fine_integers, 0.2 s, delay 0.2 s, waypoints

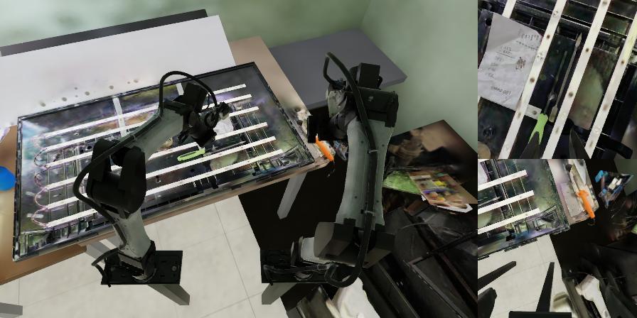R 273 -275 297, 43 0 -90, 2 -100 1, 92. L 398 50 119, 34 -31 -89, -77 -63 -8, 25. Camera -171 -22 881, 53 -3 -85, -1 -100 2
27316,-27452,29655,30556,293,6944,9180,39802,4989,11859,26304,-12841,6934,2451

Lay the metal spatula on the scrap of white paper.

27318,-27453,29658,30555,292,6946,9180,42719,-1051,8859,24676,-15056,7262,944
